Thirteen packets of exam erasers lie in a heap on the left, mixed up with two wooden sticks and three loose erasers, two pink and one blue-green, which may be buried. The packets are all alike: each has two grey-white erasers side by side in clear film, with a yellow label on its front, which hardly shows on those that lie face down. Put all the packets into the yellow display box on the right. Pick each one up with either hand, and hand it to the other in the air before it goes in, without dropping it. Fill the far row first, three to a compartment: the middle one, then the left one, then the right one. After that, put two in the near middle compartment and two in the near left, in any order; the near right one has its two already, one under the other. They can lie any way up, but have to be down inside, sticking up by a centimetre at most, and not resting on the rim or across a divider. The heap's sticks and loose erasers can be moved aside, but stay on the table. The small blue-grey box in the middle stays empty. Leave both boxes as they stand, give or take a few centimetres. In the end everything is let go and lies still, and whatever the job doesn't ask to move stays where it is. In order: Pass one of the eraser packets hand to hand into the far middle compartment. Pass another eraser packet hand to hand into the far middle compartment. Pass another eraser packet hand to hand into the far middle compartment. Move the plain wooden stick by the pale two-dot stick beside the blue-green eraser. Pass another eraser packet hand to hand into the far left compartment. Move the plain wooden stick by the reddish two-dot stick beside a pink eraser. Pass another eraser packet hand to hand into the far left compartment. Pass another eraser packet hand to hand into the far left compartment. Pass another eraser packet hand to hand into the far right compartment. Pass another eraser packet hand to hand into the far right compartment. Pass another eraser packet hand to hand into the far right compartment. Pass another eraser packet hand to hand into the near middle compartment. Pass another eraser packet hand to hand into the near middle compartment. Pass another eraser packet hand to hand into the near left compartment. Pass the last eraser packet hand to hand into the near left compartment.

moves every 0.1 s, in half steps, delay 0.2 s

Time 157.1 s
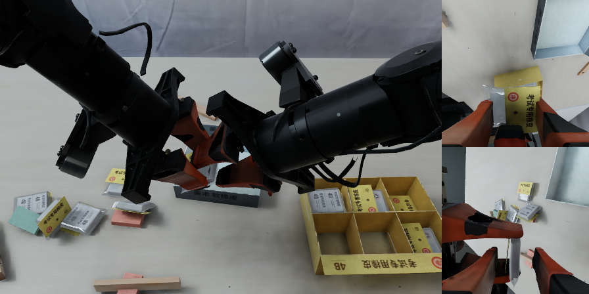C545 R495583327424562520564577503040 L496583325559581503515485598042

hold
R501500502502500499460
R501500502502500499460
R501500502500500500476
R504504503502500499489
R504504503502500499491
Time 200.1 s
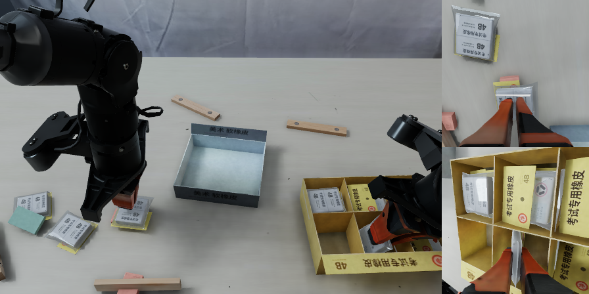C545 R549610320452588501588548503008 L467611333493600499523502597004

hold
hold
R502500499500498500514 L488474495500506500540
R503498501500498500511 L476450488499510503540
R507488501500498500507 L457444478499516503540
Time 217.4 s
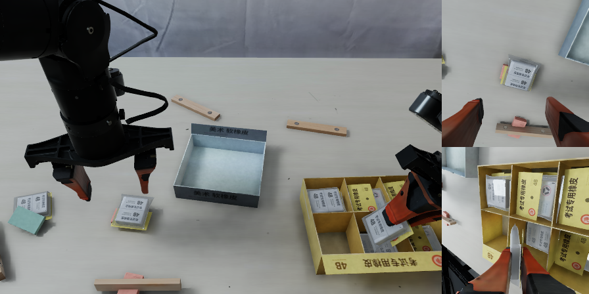C545 R551602321442582495582558502009 L464600329501600503599498511066

R497526499 L507550512509530500500
R497522499 L506544511506520499500
R497516499 L505530509506512499500
R498514496 L505524509504506498500
R498512496 L505520509
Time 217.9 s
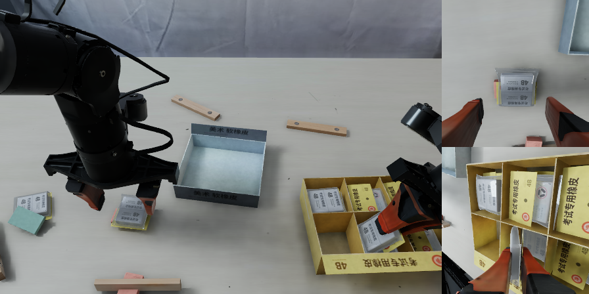C545 R551607321442582495582558502009 L465610331502600506599499487066

R498512496 L504522507
R498512496 L503520505
R498512496 L503520505
R498514496 L504520507
R499512498 L503518505
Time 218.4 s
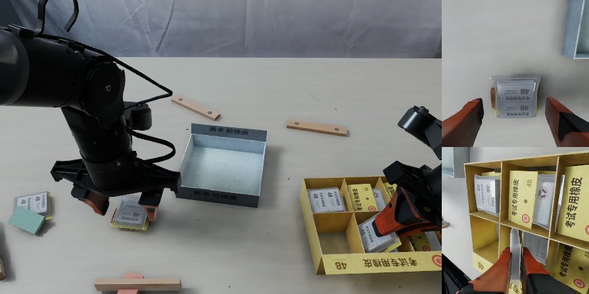C545 R550608321442582496582558502009 L465614332502600507599499485066

R499510498 L503512505
R501508497 L502506504
R501508497 L502502504
R501508497 L502502504
R503506496 L502502504
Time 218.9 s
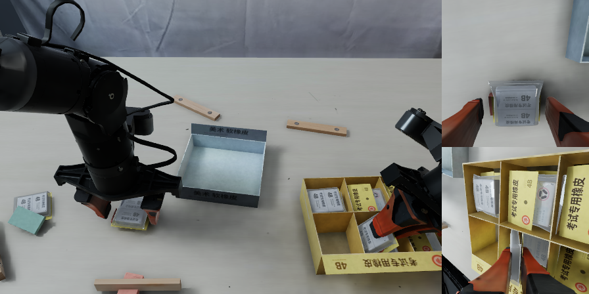C545 R549608321442582496582558502009 L465616332502600507599499485066

R501506497 L502502504
hold
hold
hold
R502498499500500500514 L500500500500500500460
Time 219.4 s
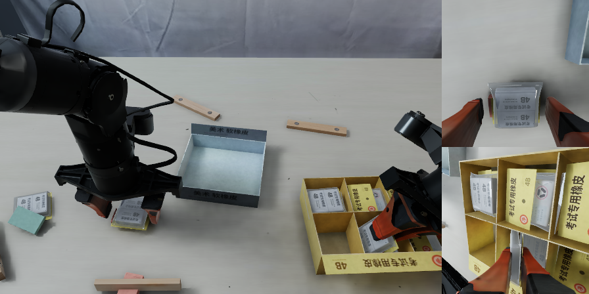C545 R550609321443582496582557503009 L465617332503600508599499485066

R503496501500500500509 L500500500500500500460
R510486502500500500505 L500500500500500500460
R518476500 L500500500500500500460
R523464501 L500500500500500500460
R526458502 L500500500500500500460
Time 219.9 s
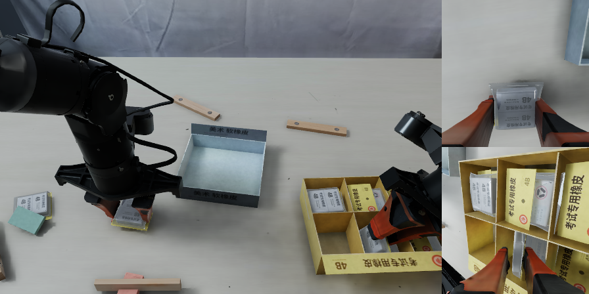C545 R550609321443582496582557503018 L465617332503600508599498485040

R523460501502500499500 L500500500500500500461
R520466499
R516470500
R514472501
R514474501501502497500
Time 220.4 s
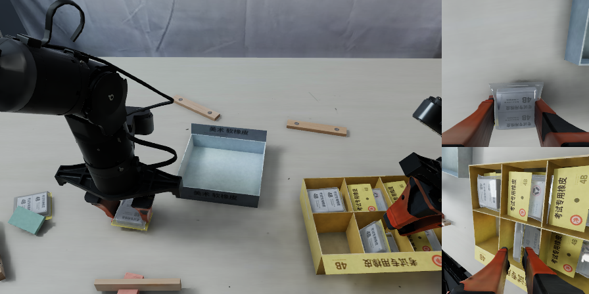C545 R553603321443582496582557503018 L465617332503600508599498485040

R515474499
R515476499
R512480501
R509484500
R507488501
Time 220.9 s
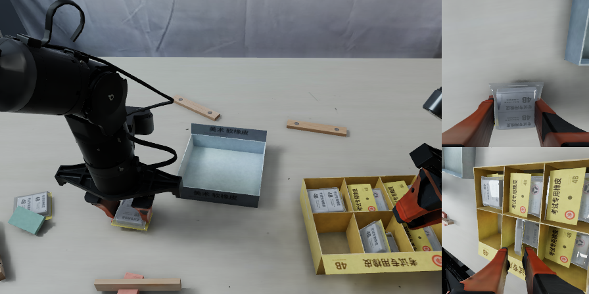C545 R555600321443582497582557502018 L465617332503600508599498485040

R507490501
R507490501
R507490501
R504492500
R502494499
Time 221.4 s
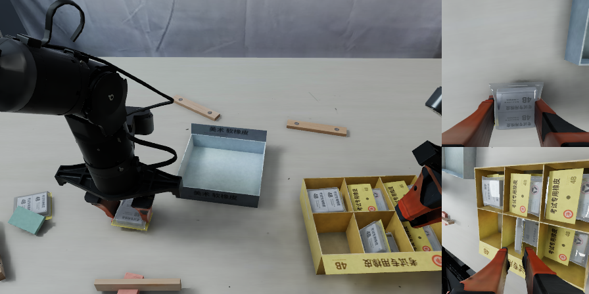C545 R556599321443582497582557502018 L465617332503600508599498485040

hold
hold
hold
hold
R500498500495498487482
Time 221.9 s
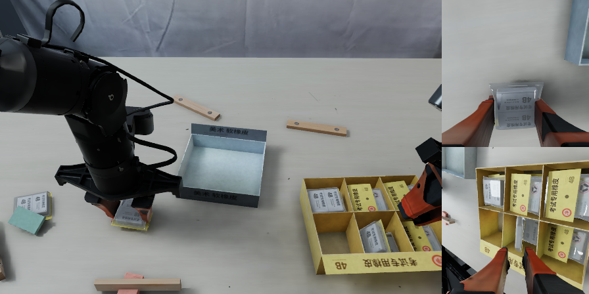C545 R556598321444583497583556502018 L465617332503600508599498485040

R500496500488498473482
R495494498485498463496
R489496497486500457500
R485498497493500456500
R483500498499500455500
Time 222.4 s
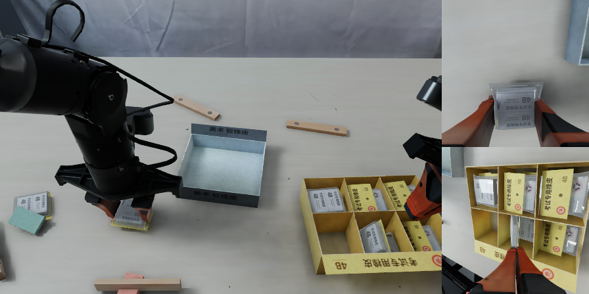C545 R557598321457590492590543500000 L465617332503600508599498485039

R481506503508500455500
R480510509515500456500
R470528511521500466500
R461544512523500474500
R467564506515500485500
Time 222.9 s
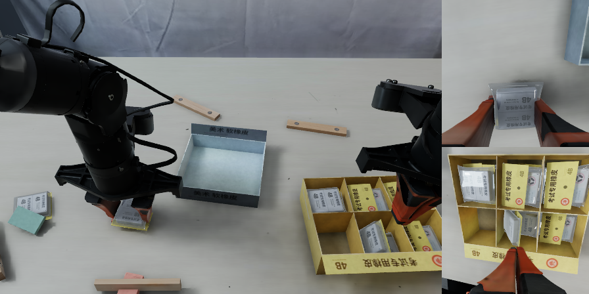C545 R552598320486599491599514502000 L465617332503600508599498485039

R476572506510500493500
R496562505
R511548503
R522530504
R533522503
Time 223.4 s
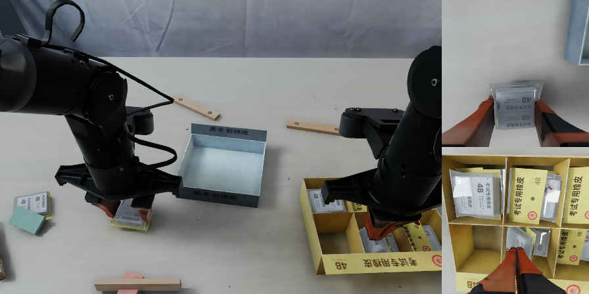C545 R548608320495600499600505503000 L465617332503600508599498485039

R528490501
R520460499
R510434497
R505418497
R504444498
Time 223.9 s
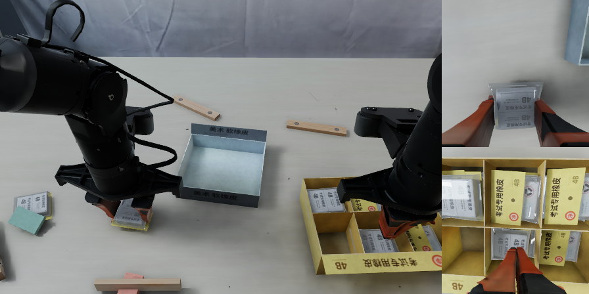C545 R553606321495600500600505502000 L465617332503600508599498485039

R504474498
R502496499
hold
R500502504
R502502504
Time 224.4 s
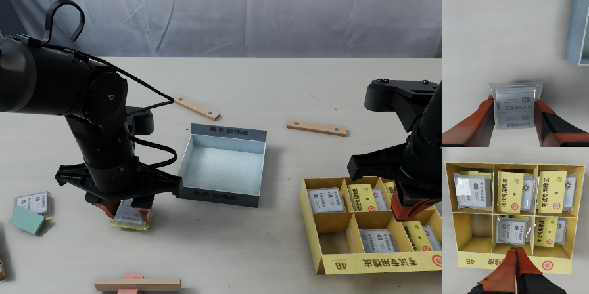C545 R553597320495600499600505503000 L465617332503600508599498485039

hold
R482498505501500506540 L502470499499492498490
R463494504500498513540 L503440496499486494490
R450492504501496522528 L507432496498474488490
R441494504501494527508 L512432498498464483490
R438494503502494529500 L512444498496456480490
R435494505503494528500 L512450498495454478490
R434494508504494529500 L514452497493454479490
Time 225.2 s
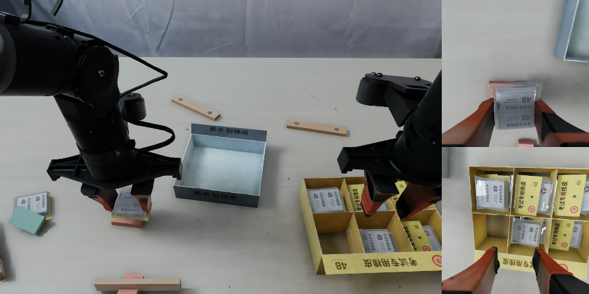C545 R547595321485599499599515504040 L467609331507600506600494498039

R432494509504496529500 L517454498493454479490
R430496508504496529500 L519456497492454477490
R430498508504498529500 L520456496492454477490
R429498506504498529500 L522458495492456477490
R430498505503500528500 L521460493491456478490
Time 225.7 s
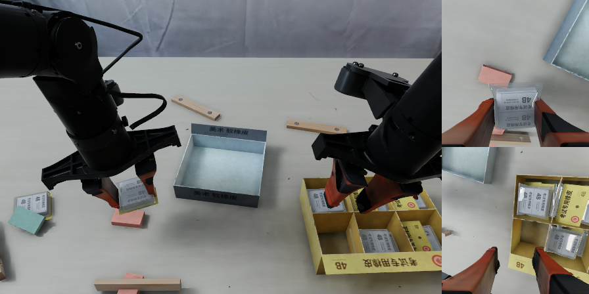C545 R535593322467594501594533507040 L470603330518598505594482530039

R429498504503500528500 L521464493491456478490
R428498504503502528500 L520468491488456477490
R428496504503504528500 L521470489488456477490
R428496504503504528500 L523470488488456477490
R429494504503506528500 L525470491487458475490
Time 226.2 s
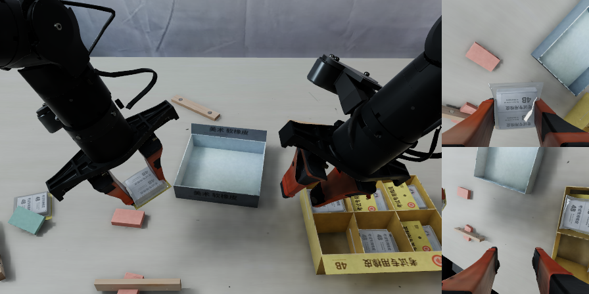C545 R521591324449586505586550509040 L475598328529596505577473557039

R432492504505506527500 L527470495487458475490
R435490505505508527500 L527472495487458475490
R437488504505510527500 L527472495487456475490
R439486505504510525500 L527472495485456476490
R444484505503512523500 L528470497484458474490
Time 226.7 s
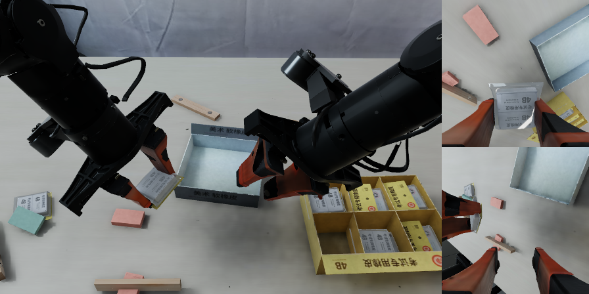C545 R509589325436576510577564508040 L480595326539592505556472578040

R448480505502512521500 L528470497484460474490
R453476505502514521500 L528470497484460474490
R470484503500510513500 L532466497485462476490
R485494501501506506500 L536462495488468477490
R495500498 L528466497492478484490
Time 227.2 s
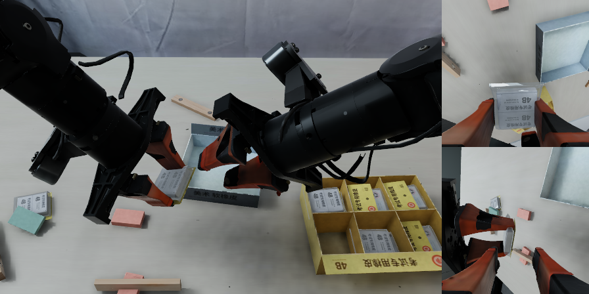C545 R497584327425563518565576505040 L486591324551586507525477594040

R496502497 L527470495496488488490
R496502497 L524472494499494494490
R496500497 L525470496
L523468497
L522468499505500497490
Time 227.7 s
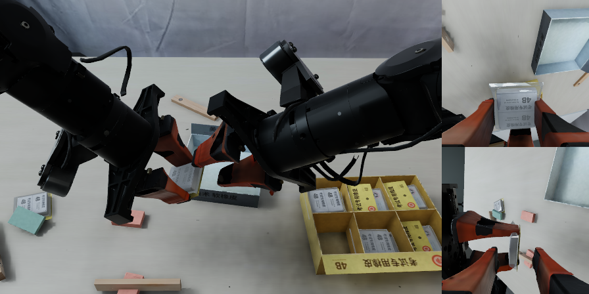C545 R496583327424562520564577504040 L491588324556582509511482598040

L520470499505500497490
L518470500505500497490
L514472501505500497490
L511474503505500497490
L508478502505500497490
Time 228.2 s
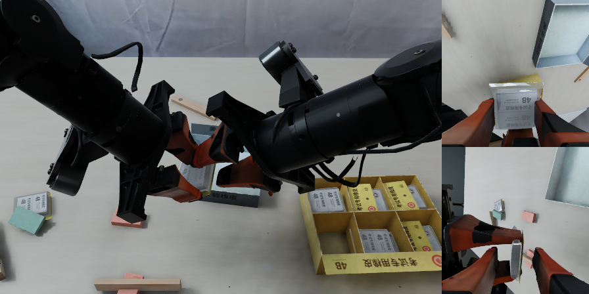C545 R495583327424562520564577504040 L494586323556582509510482598040

L506480503
L506480503505502497490
L506480503505502497490
L505484502
L504490498
